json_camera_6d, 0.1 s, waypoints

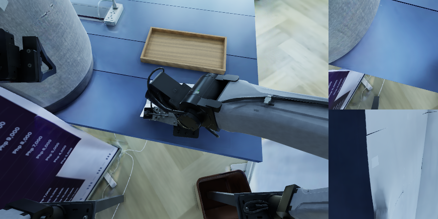R 64 28 497, 5 10 99, 9 -99 9, 9. L -260 -75 298, -2 -4 100, 100 -5 2, 92. Camera 542, 0 -43 -90
{"right": {"position": [0.064, 0.028, 0.497], "rotation": [-0.994, -0.087, 0.063, 0.093, -0.991, 0.095], "gripper": 0.009}, "left": {"position": [-0.260, -0.075, 0.298], "rotation": [-0.050, -0.998, -0.043, 0.998, -0.051, 0.022], "gripper": 0.092}}

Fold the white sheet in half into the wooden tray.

{"right": {"position": [0.074, -0.038, 0.450], "rotation": [-0.989, -0.129, 0.076, 0.113, -0.977, -0.181], "gripper": 0.000}, "left": {"position": [-0.260, -0.075, 0.298], "rotation": [-0.050, -0.998, -0.043, 0.998, -0.051, 0.022], "gripper": 0.092}}
